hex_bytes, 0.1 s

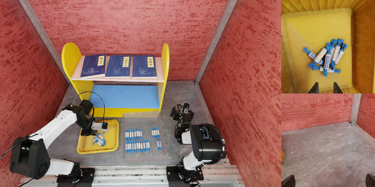R 275 772 494, 20 23 95, 98 5 -22, 93. L -285 780 325, 21 98 -6, 1 -6 -100, 20. Camera 887, -1 77 63, 100 1 0

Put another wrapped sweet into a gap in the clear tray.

8008008008008008000007E17FB8258077F9824C62
